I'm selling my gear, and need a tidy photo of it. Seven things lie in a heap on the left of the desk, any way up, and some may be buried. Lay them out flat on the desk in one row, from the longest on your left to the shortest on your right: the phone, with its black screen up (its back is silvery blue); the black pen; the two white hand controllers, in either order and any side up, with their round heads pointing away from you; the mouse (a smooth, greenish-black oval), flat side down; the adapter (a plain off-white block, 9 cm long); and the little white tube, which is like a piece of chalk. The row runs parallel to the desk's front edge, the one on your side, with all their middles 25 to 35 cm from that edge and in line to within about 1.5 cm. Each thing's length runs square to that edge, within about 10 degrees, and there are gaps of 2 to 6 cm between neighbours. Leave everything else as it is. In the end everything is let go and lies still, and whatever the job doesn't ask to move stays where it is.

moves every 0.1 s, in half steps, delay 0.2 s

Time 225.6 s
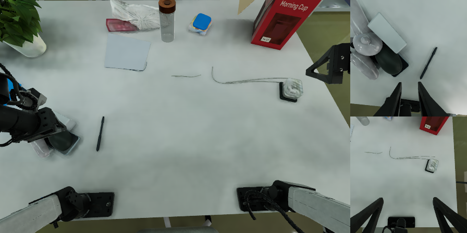C566 R587561309499586551600498505094 L403612287505599515591489540032

L423482534500490488500
L444484525501494490500
L447486521499494490500
L443486520499492490500
L423486530498488488500
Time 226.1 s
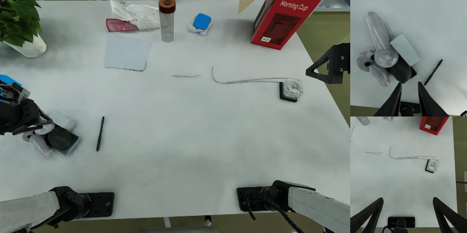C566 R587561309499586551600498505094 L391612292508599514587486547032

L445488519499492490500
L449492517498492488507
L452492514498492488507
L441494520498490488500
L447496515498490488500
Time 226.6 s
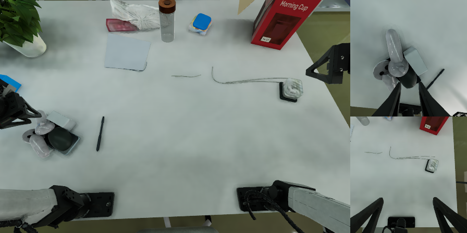C566 R587561309499586551600498505094 L379612297510599514582484555036

L471494504498494488500
L478494501497494490522
L482496500497494490522
L477498503497494490511
L478498501497494490500
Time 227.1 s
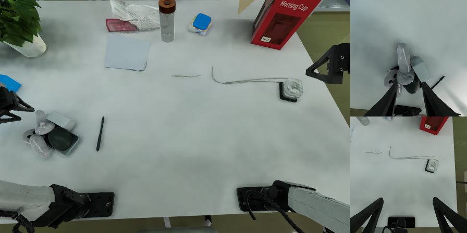C566 R587561309499586551600498505094 L370613301512598513578483560054

L482498500499494490500
L484496498499494490500
L486496498499494490500
L484496500499494490500
L488496498499496492500
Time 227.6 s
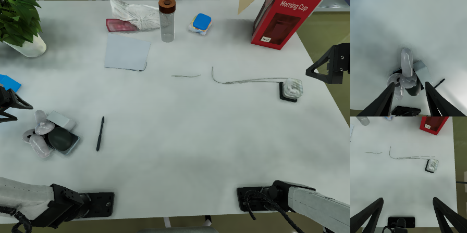C566 R587561309499586551600498505094 L365614303513598513577482562059

L493496495499496492500
L497494494499496492500
L499494494499496492500
L499494494499496492500
L497494494499496492500
L499494494499498494500
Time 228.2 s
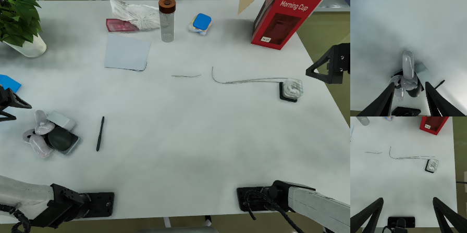C566 R587561309499586551600498505094 L364614303513598512576482562059

L503496494
L505498497
hold
hold
hold
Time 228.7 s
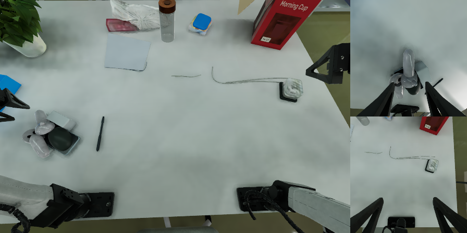C566 R587561309499586551600498505094 L364613302516598512574480564059

hold
L499522504
L501544508500498500500
L503566508
L507578511
L506572513
L502560516505498505500
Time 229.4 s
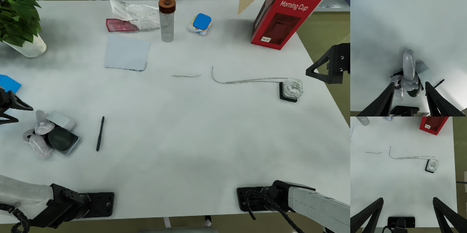C566 R587561309499586551600498505094 L365620302518598510574479564059

L502542518507500505500
L504538519505500505500
L504534517505500505500
L508536515
L511536512
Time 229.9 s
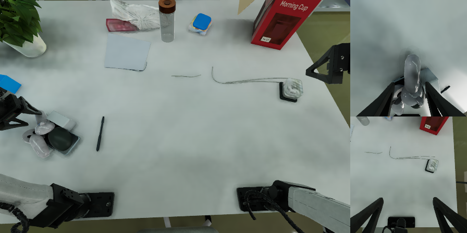C566 R587561309499586551600498505094 L364626302517598512573479565059

L512536514
L512536514
L513532512
L511526512
L509520509
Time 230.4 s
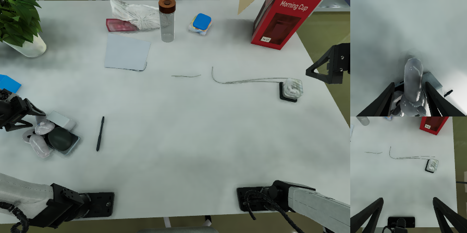C566 R587561309499586551600498505094 L365630303517598512573479565059

L509518509
L511518508
L511518508
L509512507
L503506506
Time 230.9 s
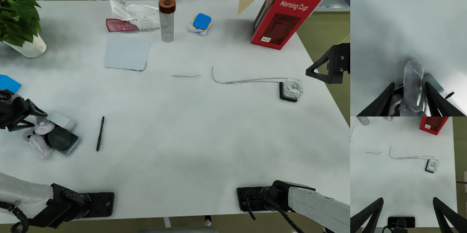C566 R587561309499586551600498505094 L365632303517598513573479565059

hold
hold
hold
hold
hold
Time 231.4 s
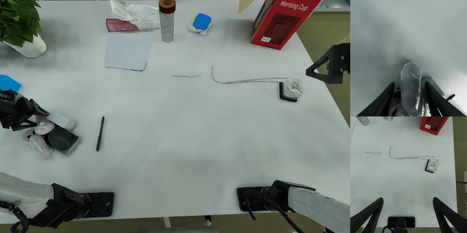C566 R587561309499586551600498505094 L366633304516598513573479565059

L500500498498500500462
L500500498498500500462
L500500498498500500480
L500500498498500500486
L500500498498500500486
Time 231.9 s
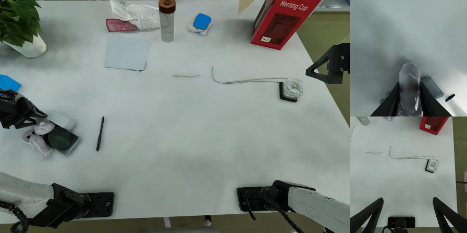C566 R587561309499586551600498505094 L366633304516598513573479565037

L500500498498500500486
L500480498
L500462498
L500430498
L498400500
L498392500
L503396494
